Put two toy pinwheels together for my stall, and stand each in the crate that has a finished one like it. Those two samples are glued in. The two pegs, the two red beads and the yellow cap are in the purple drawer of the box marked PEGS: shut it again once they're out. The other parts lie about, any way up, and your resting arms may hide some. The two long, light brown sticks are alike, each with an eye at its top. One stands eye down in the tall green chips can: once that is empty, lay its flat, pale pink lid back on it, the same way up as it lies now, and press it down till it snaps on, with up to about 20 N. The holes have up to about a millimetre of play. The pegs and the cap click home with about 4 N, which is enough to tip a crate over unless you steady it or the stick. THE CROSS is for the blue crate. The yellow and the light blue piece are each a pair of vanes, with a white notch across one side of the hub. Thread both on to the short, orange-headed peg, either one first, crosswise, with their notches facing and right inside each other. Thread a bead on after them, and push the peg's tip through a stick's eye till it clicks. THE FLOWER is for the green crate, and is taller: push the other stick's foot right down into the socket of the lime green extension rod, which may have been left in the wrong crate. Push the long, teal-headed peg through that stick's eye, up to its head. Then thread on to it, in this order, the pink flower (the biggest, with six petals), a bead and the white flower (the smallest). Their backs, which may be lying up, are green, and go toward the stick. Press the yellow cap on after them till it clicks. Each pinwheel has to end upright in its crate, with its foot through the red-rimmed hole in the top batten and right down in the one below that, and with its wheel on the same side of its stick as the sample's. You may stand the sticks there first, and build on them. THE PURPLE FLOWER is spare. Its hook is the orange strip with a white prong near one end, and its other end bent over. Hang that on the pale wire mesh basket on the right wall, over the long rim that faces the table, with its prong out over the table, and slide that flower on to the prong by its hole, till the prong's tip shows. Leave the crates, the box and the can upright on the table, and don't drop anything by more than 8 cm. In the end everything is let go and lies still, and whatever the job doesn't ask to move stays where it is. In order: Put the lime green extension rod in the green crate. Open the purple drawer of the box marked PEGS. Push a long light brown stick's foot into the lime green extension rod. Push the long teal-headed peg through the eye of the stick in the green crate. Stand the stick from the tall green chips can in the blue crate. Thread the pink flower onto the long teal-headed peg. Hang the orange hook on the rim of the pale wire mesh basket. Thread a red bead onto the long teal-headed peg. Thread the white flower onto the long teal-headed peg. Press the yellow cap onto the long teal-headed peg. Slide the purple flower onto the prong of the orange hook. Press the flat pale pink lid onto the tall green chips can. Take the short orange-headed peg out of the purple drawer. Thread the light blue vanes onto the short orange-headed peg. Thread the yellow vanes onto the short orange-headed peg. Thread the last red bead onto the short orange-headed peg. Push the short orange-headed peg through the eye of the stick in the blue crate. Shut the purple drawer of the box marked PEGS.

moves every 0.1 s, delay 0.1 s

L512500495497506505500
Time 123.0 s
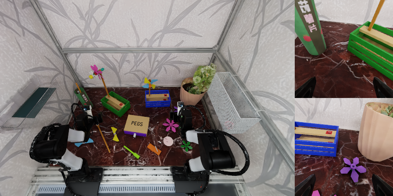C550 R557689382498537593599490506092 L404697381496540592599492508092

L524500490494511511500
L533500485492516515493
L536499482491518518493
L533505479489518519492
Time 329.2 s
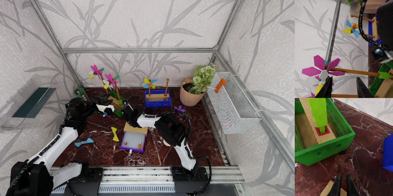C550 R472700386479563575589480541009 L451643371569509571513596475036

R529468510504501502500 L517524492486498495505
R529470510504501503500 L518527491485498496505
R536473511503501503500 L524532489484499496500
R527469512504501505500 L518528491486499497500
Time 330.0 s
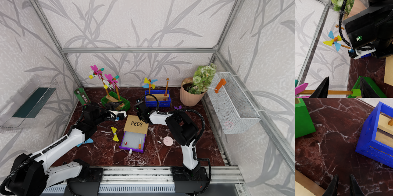C550 R497704389487571569591480537019 L469654363573522565516587453048

R524465515508502509507 L518527490485499499507
R525465513508501510507 L520525490485499499507
R532468512508501510500 L526527488483500500500
R524466514509501509500 L521519490486500499500
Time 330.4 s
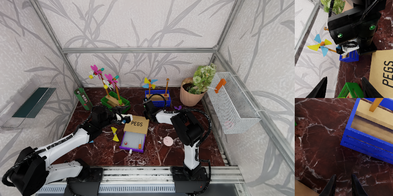C550 R509705390488573568593484534025 L477663359574532559513579441054

R524465515510501509507 L522513492487499499508
R524465514510501509507 L525509492487499498508
R531466513510502509500 L531511491486500499500
R525465514510502508500 L524510492488500499500
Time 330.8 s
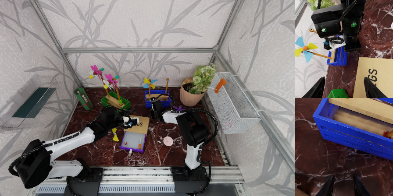C550 R520706391488574567595488530032 L487668354576540552510571431062

R525464516510503507506 L523511494487499500507
R526465518510503507506 L525511494486499500507
R532466519510504507500 L533512492484501500500
R527467517510503505500 L526510492487501499500
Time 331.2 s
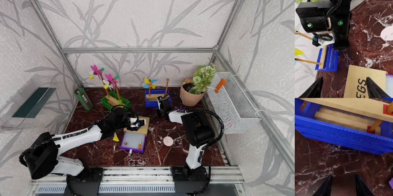C550 R531706393490574566597492524037 L496672351576547545508562422068

R528466517509504505507 L524511492486500500507
R529466518509504504507 L526512492485500500507
R534466518508505504500 L534513492484501500500
R529467517508504503500 L527512493487501500500
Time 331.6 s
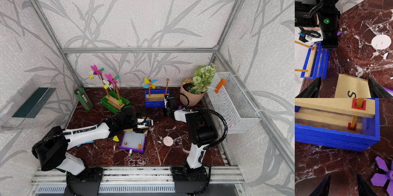C550 R543706395494575566599494516044 L506676349576553537505552415075

R529467517508505503500 L525514492486500501507
R530466518509505503500 L527515491485501501507
R536467519508506503500 L534516489483502501500
R530468518508505503500 L526514490485501501500
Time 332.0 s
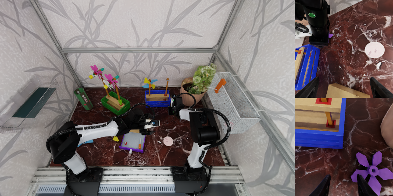C550 R554706396498576565600496508044 L516681347576558529503541409081

R528477517508504502500 L524518488485501502506
R526488515508503502500 L525520486484501502506
R530497514507504502500 L532524485483501502500
R523494514507503501500 L522519487486501502500
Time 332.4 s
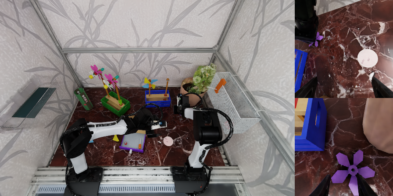C550 R565708397501577564600499501044 L525687344574564521501529404087

R511487513508501500500 L519522485486501503500
R501479513509498500500 L519523485486501503500
R497477514510497500500 L524525485485501503500
R498477513509498499500 L519523485487501503500
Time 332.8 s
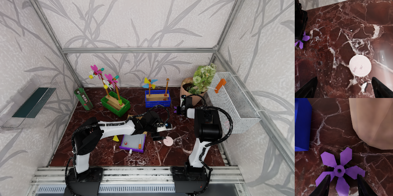C550 R568710397502577563600500498044 L533694340573568513500519402087

R498477513509498499500 L512522486489500503500
R499479511508499499500 L508519490491500502500
R499481509507499499500 L508517492492500501500
R499483507506499500500 L507516493493500501500
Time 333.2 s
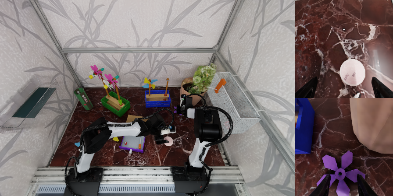C550 R568708399502575566600499499044 L536701337570571507499511401087

R499487505504499500500 L506513494494500500500
R499493503 L506509495495500499500
L507507496496501499500
L508506496496501499500
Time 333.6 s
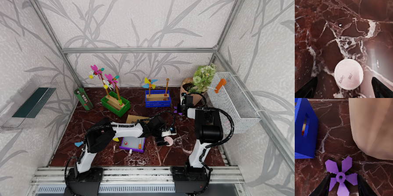C550 R568705400501572569600499500044 L537706335568573505499507400087

L508505496496501498500
L507506496496501499500
L505504497497501499500
L505502498497500498500
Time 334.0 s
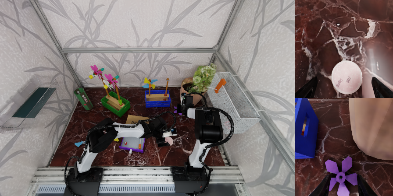C550 R568705400501572570600499500044 L538708334568573503499505400087

L503500498
R500502499 L503500499
R500502498 L503500499
R500502498 L502500498
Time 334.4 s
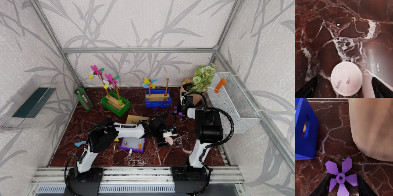C550 R568705401501572570600499500044 L539707334569573503500505400087

R500502498 L502501499
R500502499
hold
hold
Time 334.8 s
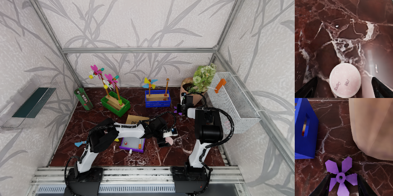C550 R568705400501572569600499500044 L539708334569572501499503400087

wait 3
R498505499 L500508500500500502500
R497509499498500500500 L500516500499500503500
R497511499 L500518501499500504500
R496515499496499500500 L499517501499500504500
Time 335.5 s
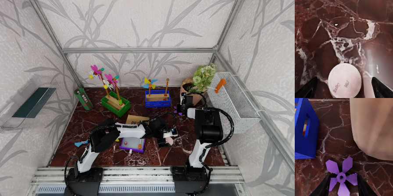C550 R567705400501572569600499500044 L539711334568573500499502400087

R497519499496500500500 L499512501
R497517499496500500500 L499506501
R498516499496500500500 L499507501500500502500
R500514500 L499508501
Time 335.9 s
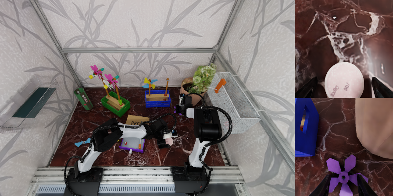C550 R566709400500574567600499501044 L539714334567574500499501400087

R501513500 L500509501
R501515499497501500500 L499507500
R501515499497501500500 L499504500
R501514500 L498504500
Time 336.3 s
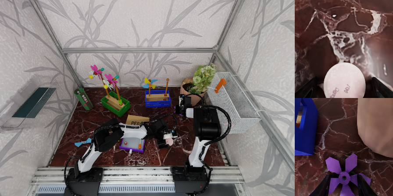C550 R566711400500576565600499501044 L540716334567575500499501400087

R501511500 L498504501
R501508501 L498504500
R501505502 L498504500
R501505502 L498504500
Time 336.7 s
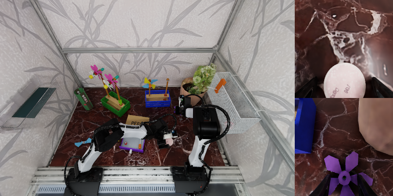C550 R566713399500577564600499501044 L540716334567574500499501400087

R501505502 L498503501
R501506501 L498504501
R501505501 L498503500
R501502501 L498503500
L498503500
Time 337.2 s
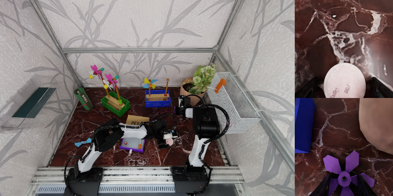C550 R566714399500577564600499501044 L540716334567574500499501400087

L498503500
L498503500
L498503500
L498503500
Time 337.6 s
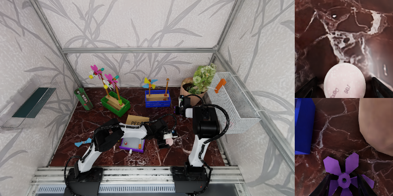C550 R566714400500576565600500501044 L540716334567574500499501400087

L498503500
L498503500
L498503500
L498503499
L498503499
L498503499
L498503499
L498503499
L498502499
R500501499499500500460 L498502500499500502460
R500501499499500500460 L498502499499500502460
R500501499499500500478 L498503500499500502460
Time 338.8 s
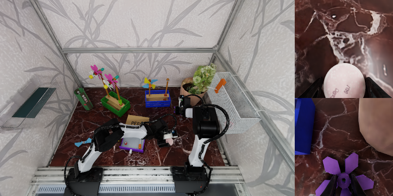C550 R566714400500576565600500501020 L540716334567574499498501400067

R500501499499500500480 L498502499499500502460
R500501499499500500480 L498502499499500502460
R500501499499500500480 L498503499499500501460
L498502499
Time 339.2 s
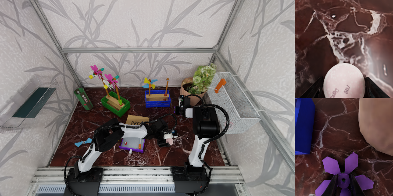C550 R566714400500577564600500501020 L540716334566575499498501400067

L498502499
L498502498
L498502499
L498502499
L498502499
L499502498
L499502498
L499502499
L498502500
L498502500
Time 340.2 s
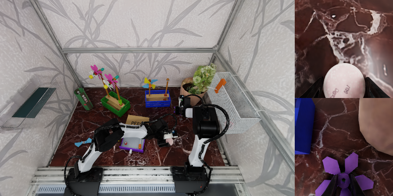C550 R566714400500577564600500501020 L540716334566575499498501400067

L499502499
L499502499
R500485500 L498487499
R500470500 L498472499
R500471500 L498473499
R500472501 L499473500
R500477504505500500490 L502473501
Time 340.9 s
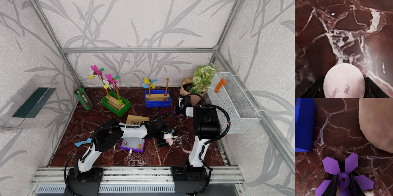C550 R566711398499580560600500501020 L539715333564577498498499400067

R500481505505500500490 L504474502502500497490
R500481507506500500490 L505474502502500497490
R500480508507500500490 L505474503502500496490
R500481508506500500490 L505475503502499496490
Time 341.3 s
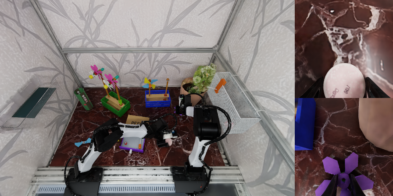C550 R566710398499580560600500501020 L537715333561579498498498400067

R500485507505500500490 L508476504502500494490
R500491506504500500490 L512477505503500493490
R500496504 L513479505503500492490
R500498503 L512483504503500493490
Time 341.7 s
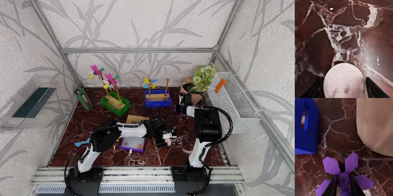C550 R566707399500578563600500501020 L536712333561579498499498400067

R500499502 L510487504502500494490
L508492504502500496490
L505496502
L503499500
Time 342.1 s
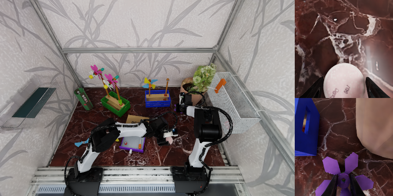C550 R566706400500577564600500501020 L539709334565576500499501400067

hold
R500502499 L499502499
R500502499 L499502499
R500502499 L499502499
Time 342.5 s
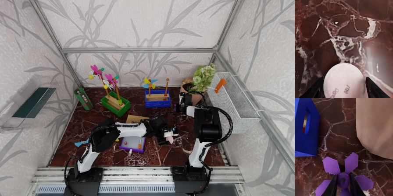C550 R566706400500577564600500501020 L539709334565576500499501400067

R500502499 L499502499
R500502499 L499502499
R500502499 L499502499
R500502499 L499502499
L499502499
L499502499
R499493489499499495490 L488496508500497501490
R498484480499498490490 L478491518501494502490
R498476471498498485490 L468485525502491503490
R500480476498498487490 L471487524502491503490
R505483475497499485490 L467489526502490503490
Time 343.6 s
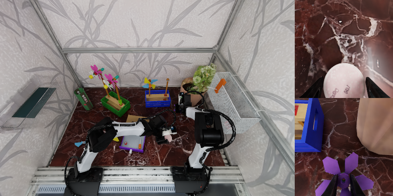C550 R564698396504574567600492503020 L534704338566575505504503400067

R509490470495499483490 L464493523501489504490
R509489464493499480490 L457495524501488506490
R508490472494499484490 L466497520501490505490
R511487476495499483490 L465494521501490505490
